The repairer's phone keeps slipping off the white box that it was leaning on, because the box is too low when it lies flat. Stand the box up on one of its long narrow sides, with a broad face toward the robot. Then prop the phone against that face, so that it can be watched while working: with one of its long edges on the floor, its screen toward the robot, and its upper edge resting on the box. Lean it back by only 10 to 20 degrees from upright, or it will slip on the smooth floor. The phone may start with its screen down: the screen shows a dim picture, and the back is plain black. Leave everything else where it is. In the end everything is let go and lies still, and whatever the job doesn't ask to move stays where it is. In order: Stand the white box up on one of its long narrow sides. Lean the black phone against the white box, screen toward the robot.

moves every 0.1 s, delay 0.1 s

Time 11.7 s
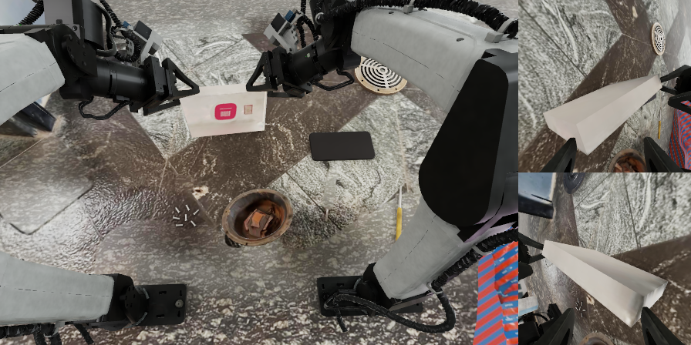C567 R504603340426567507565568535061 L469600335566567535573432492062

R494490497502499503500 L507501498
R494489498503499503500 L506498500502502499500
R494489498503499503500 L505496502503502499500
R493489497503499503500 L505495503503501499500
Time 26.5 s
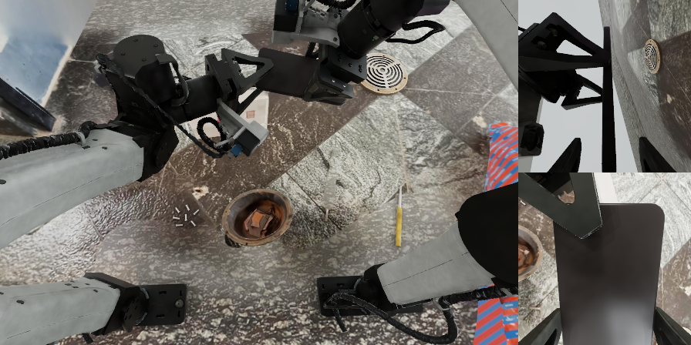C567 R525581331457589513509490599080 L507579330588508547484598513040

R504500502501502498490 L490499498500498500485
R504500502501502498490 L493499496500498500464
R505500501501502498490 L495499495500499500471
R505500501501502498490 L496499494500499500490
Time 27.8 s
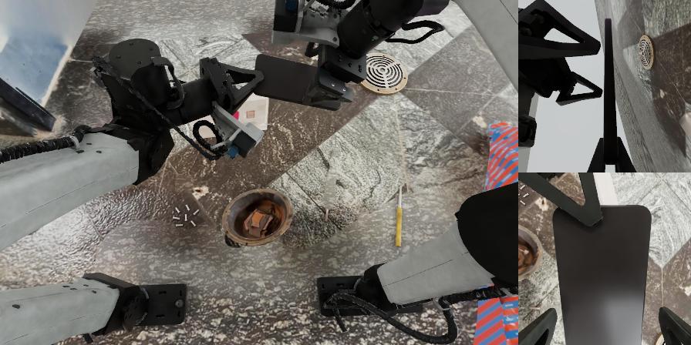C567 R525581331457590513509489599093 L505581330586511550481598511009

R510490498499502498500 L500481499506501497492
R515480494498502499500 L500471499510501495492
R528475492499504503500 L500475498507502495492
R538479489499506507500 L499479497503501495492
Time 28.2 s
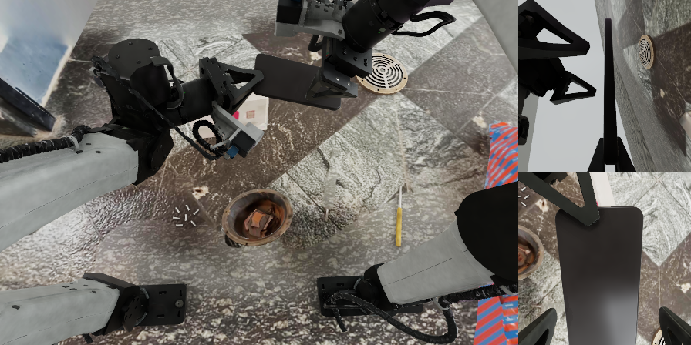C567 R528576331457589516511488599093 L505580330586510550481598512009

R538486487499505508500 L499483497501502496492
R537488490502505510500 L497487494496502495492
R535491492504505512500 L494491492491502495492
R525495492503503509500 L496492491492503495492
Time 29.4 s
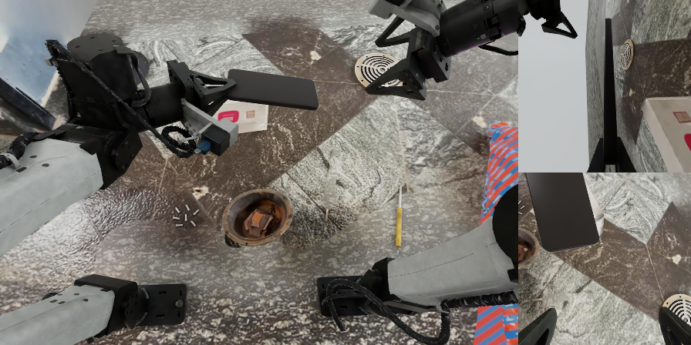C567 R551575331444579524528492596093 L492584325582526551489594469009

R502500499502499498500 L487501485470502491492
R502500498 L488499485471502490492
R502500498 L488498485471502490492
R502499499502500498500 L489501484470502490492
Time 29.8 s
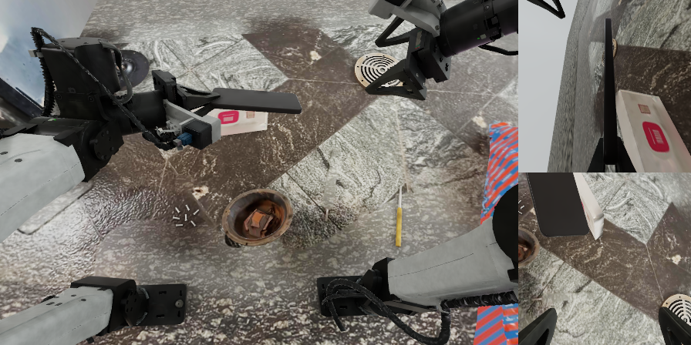C567 R551575331444579524528491596093 L484588323580537547494583444009

R502499500503500498500 L489504483469502489492
R502499500503500498500 L490507483468502488492
R503500499502500498500 L490510482466502487492
R502500498 L490509482466502487492
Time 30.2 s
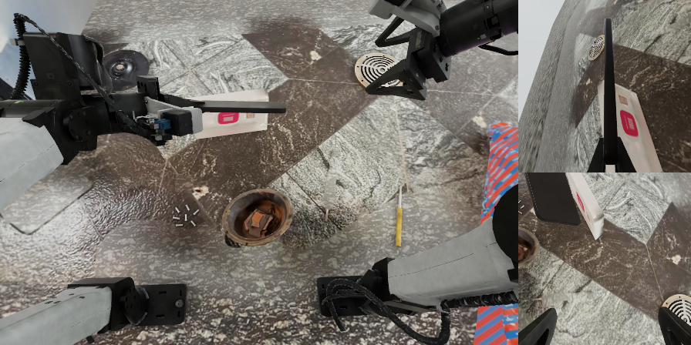C567 R551575331444579524528491596093 L477593320579547539501562422009

R502500498 L490505482467501486493
R502500499 L491503482468501486492
R503500499 L492505482468500485492
R503499499 L492506483468499485492
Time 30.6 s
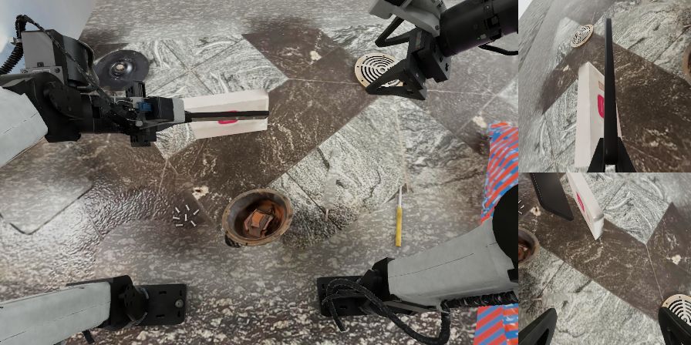C567 R551575331444579524528491596093 L470596319579553531507542410009

R503500499 L494510486467498486492
R502500499502500498500 L496513490467497486492
R502499499503500498500 L498519494467497488492
R502499499502500498500 L499524497467496489492
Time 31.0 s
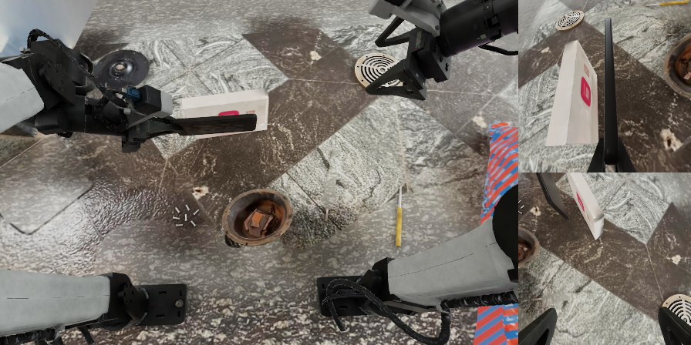C567 R551575331444579524528491596093 L466603318580557519512516402009

R502500499 L502514497475496491492
R502500498 L504512498476496491492
R503500499 L506509500477496490492
R503500499 L507508501479496489492
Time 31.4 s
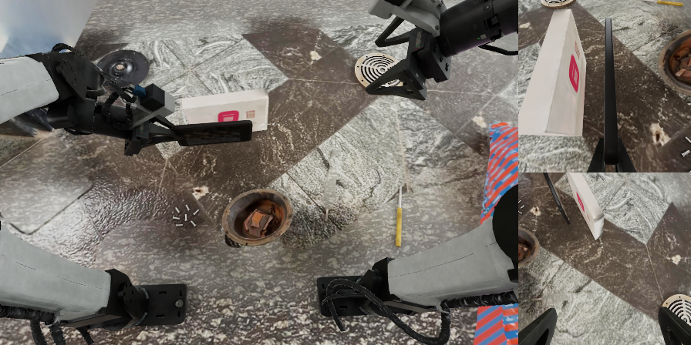C567 R551575331444579524528491596093 L464612320580559510514498401009

R502500499 L508510499479496489492
R502500499 L509506498480496490492
R502499499 L509503499482496490492
R503500499 L509503499482496490492
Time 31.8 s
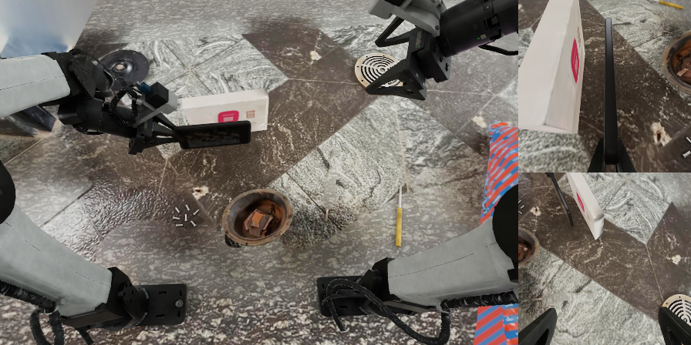C567 R551575331444579524528491596093 L464616321580559507516490402009

R503500499 L509502497483496490492
R503500499 L509501497483496490492
R502500499 L509500496484497490492
R502499499 L510498496485497490492
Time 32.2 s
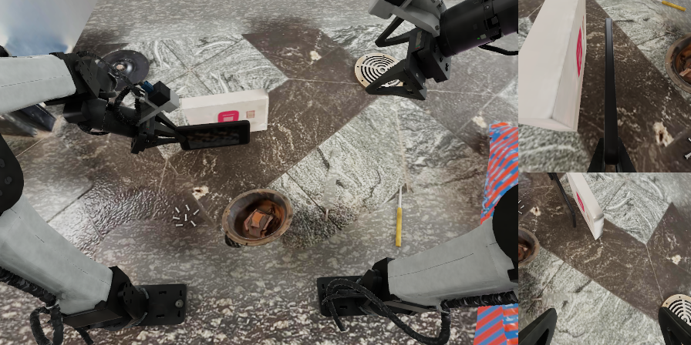C567 R551575331444579524528491596093 L463619322580559505517484403009

R502500498 L509498497488497491492
R502500498 L509499497491498492492
R502500498 L509498497492498492492
R502500498 L509498496492498492492
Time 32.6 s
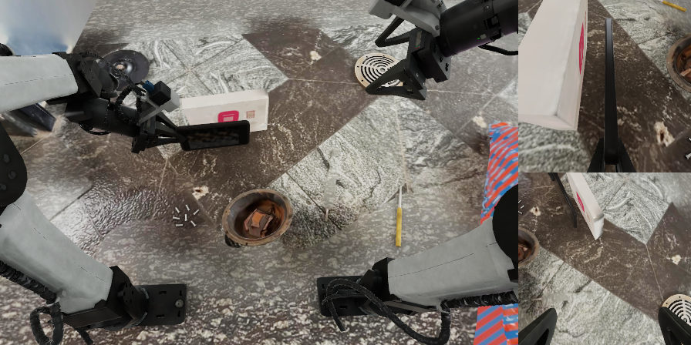C567 R551575331444579524528491596093 L463619322580560504518483403009

R502500498 L509497497492498492492
R502500498 L509497496491498491492
R502499498 L510497496492498491492
R502498499 L510497496492498491492
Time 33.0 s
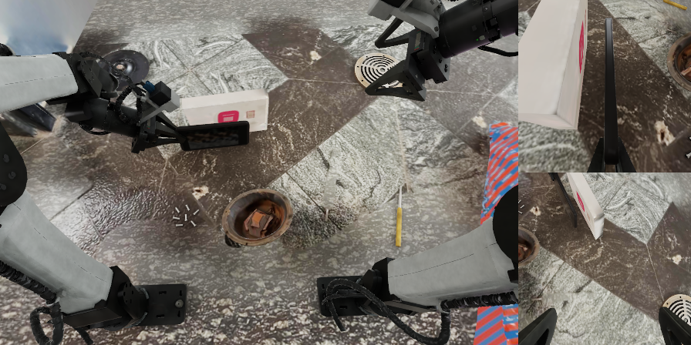C567 R551575331444579524528491596093 L463619322580560504518483403009

R501498499 L510497496491498491493
L510497496491498491492
L510497496492498491492
L510497497492498491492
L510497496491498491492
L510497496491498491492
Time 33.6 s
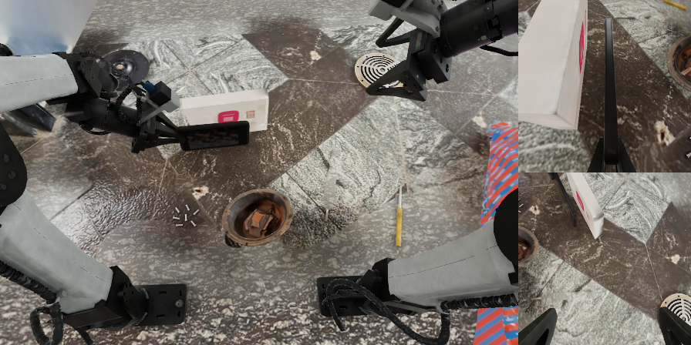C567 R552575331445580524528490596093 L463619322580560504518484403009

L510497496492498491492
L510497496492498491492
L510497496492498491492
L510497496492498491493
L509499499492498491492
L508501503492498490492
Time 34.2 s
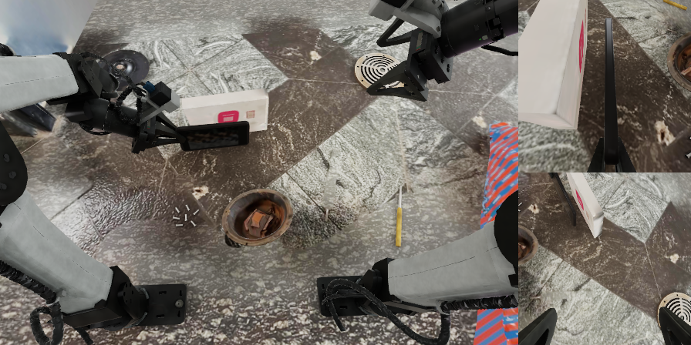C567 R552574331445580525528490595093 L463620322580559504518482403009

L507502508493498490492
L507500511495497490492
L506500511495497490492
L506500510495498490492
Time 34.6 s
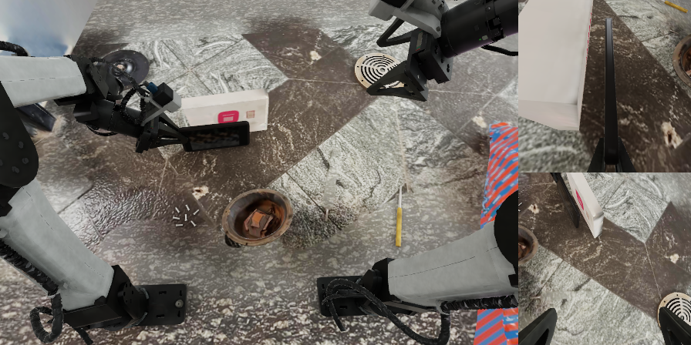C567 R552574331445580525528490595093 L463625325582557502518478404009

L505500510496498491492
L505499506497498492492
L505499503497498493492
L504500504497499494492
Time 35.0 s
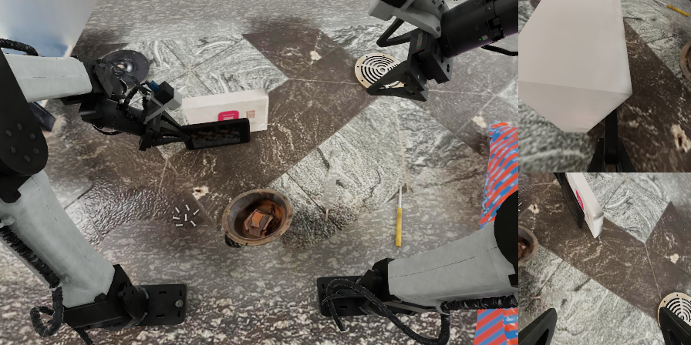C567 R552574331445580525528490595093 L463626327583555502518476405009

L503500504497499494492
L503501504497499494492
L503500499497499497492
L503501496496500498492
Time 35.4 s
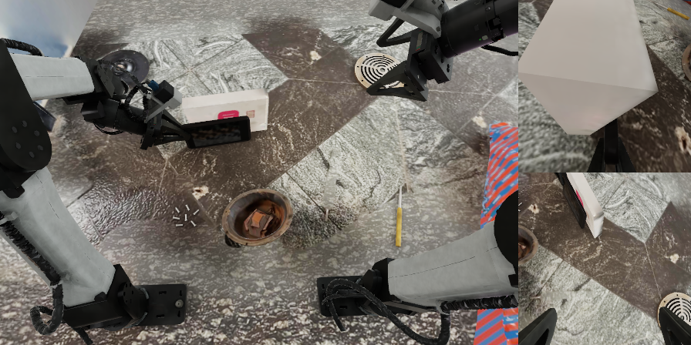C567 R552574331445580525528490595093 L463627328584554502518476405009

L502501496496500499492
L502501496496500498492
L502501496496500498492
L502501496496500498492
L502501496496500498492
L502501496496500498492
L502501496496500498492
L502500496497500499492
L502500497
L501500498
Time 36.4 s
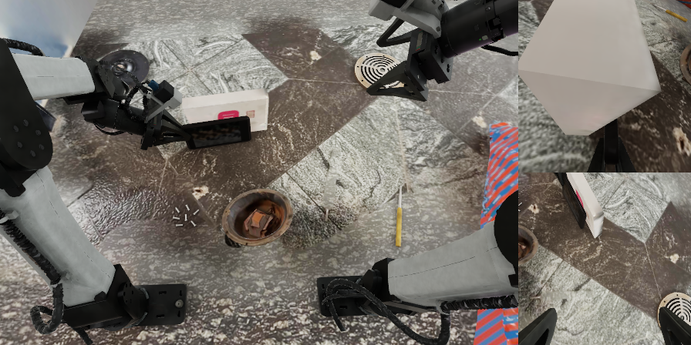C567 R552574331445580525528490595093 L463627328585553501518474405009

L501501498
L501500498
L501500498
L501500498
L501500498
L501500498
L501500498
L501500498
hold
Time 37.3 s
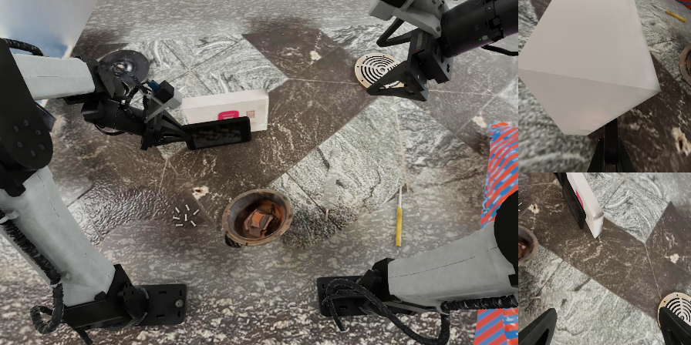C567 R552574331445580525528490595093 L463627327585553501518473405011

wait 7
L501500499499500499522
L501500499499500499522
L501500499499500499518
hold
hold
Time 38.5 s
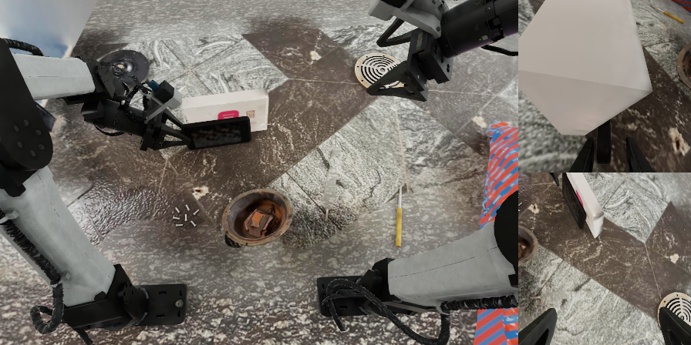C567 R552574331445580525528490595093 L464627327585553500517472406030

L500501502
L496500501501498500517
L493498500502497500517
L486495499502495500514
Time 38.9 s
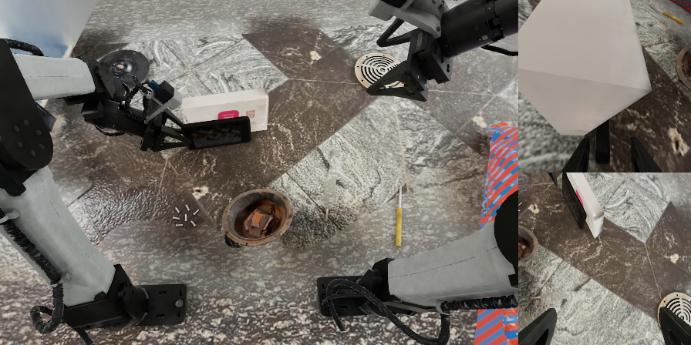C567 R552574331445580525528490595093 L464627326585553500517471406046

L481492499503493501506
L472484499506490502508
L468476498509488503505
L468462495515488506506
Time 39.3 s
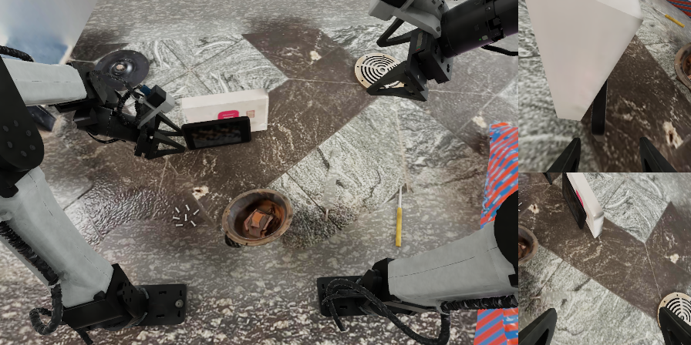C567 R552574331445580525528490595093 L457625323585552507526469409057

L469453494519488508500
L475451490519489508500
L479454488517491507500
L485467490512493506500
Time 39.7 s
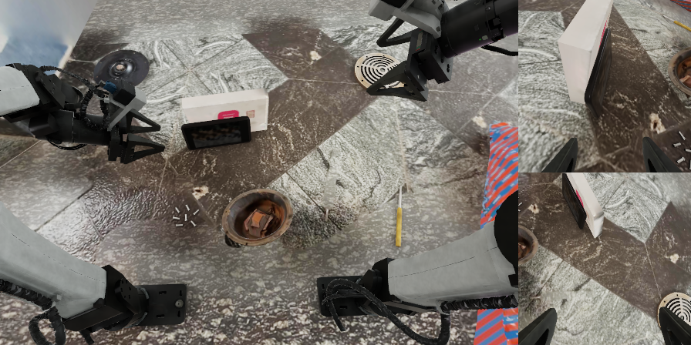C567 R552574331445580525528490595093 L450612319580555523537484409060

L490476492509495504500
L495486496505498502500
L498491499504499502500
L498492501504499502500
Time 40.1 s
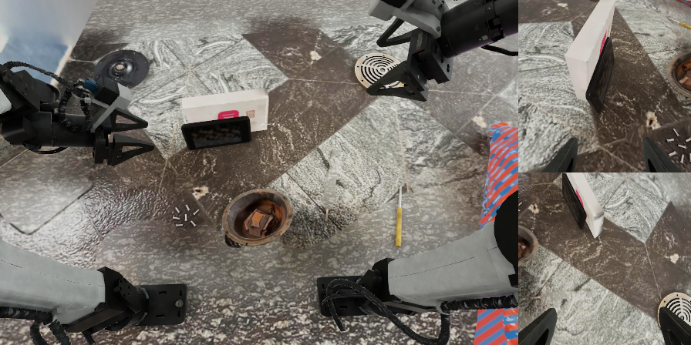C567 R552574331445580525528490595093 L449609317579555526539486409060

L498492502504499502500
L497492502504499502500
L497492502504499502500
L497492502504499502500
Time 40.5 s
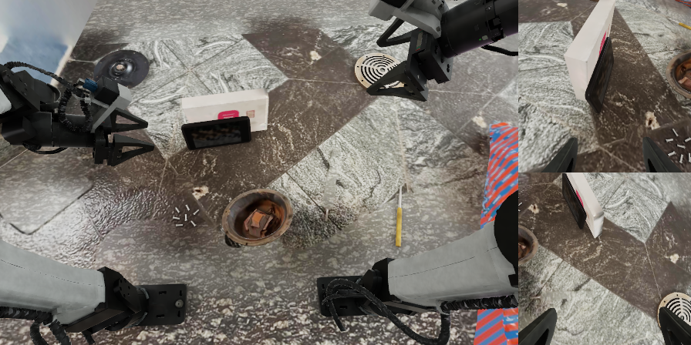C567 R552574331445580525528490595093 L449609317579555526539486409060

L497492502504499502500
L497492502504499502500
L498492502504499502500
L498492502504499502500
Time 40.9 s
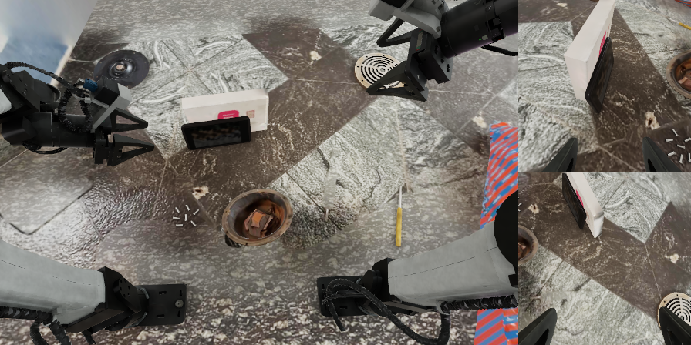C567 R552574331445580525528490595093 L449609317579555526539486409060

L498492502505499502500
L498493502504499502500
L498493502504500502500
L498493502504499502500
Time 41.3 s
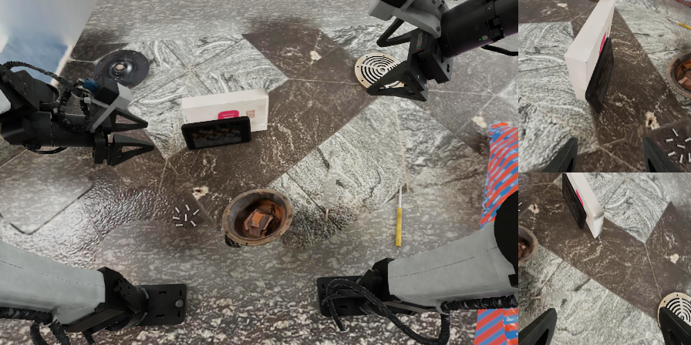C567 R552574331445580525528490595093 L449609317579555526539486409060

L497493502504499502500
L497493502504499502500
L498493502504500502500
L498493502504499502500
L498493502504499502500
L498493502504499502500
L498493502504499502500
L498493502504499502500
L497493502504499502500
L497493502504499502500
L498493502504499502500
done
